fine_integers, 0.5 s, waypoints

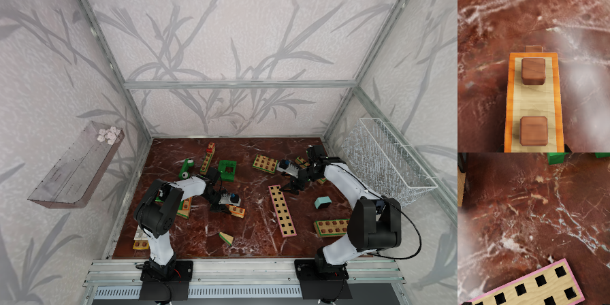R 323 -189 149, 18 64 -75, 95 -30 -3, 84. L 241 52 40, -21 -65 -73, -96 28 3, 31. Camera -116 56 886, 64 0 -77, -1 -100 -1
32331,-18915,14914,-20880,-15232,-7718,8373,24092,5248,3954,14946,-19582,5585,3097

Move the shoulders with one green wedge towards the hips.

32331,-18911,14922,-20867,-15226,-7726,8310,26956,9316,2694,17423,-17641,7476,0
